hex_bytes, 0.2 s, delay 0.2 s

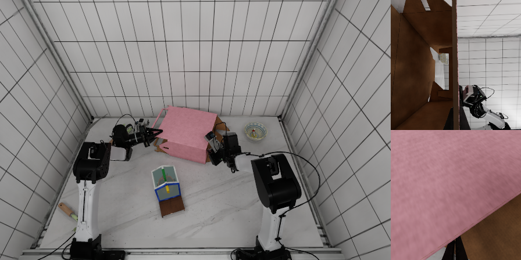R 62 829 579, -52 62 59, 74 -2 67, 0. L -185 775 660, 95 0 31, 0 -100 0, 3. Camera 898, -1 75 66, 100 1 0

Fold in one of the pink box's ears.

7DC92D76785C86A7DDFFF800800800800800800FFF
